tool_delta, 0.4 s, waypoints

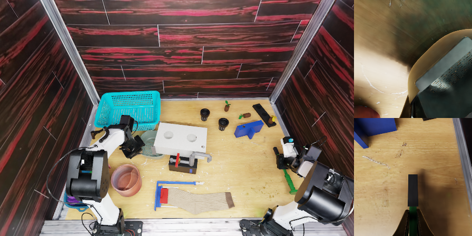R 503 848 428, -1 75 66, 100 1 1, 9. L -195 828 451, 23 96 16, 78 -28 56, 5. Camera 882, -1 78 63, 100 1 0

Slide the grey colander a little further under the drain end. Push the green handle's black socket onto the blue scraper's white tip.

R507500494499503499491 L508498502501502500523
